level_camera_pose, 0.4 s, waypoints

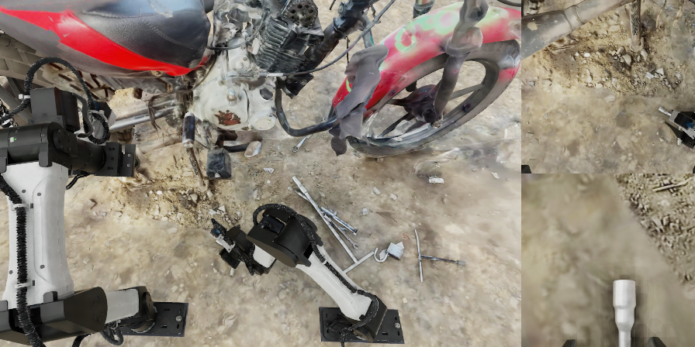R -105 1021 333, -56 74 37, 55 0 84, 41. L -316 558 374, 4 88 48, 100 -2 -4, 94. Camera 1048, 2 85 53, 100 -2 0
R474755333444574537555500584041 L421639344504588548600498496094

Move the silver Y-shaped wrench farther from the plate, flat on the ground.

R476758333446576537556499583040
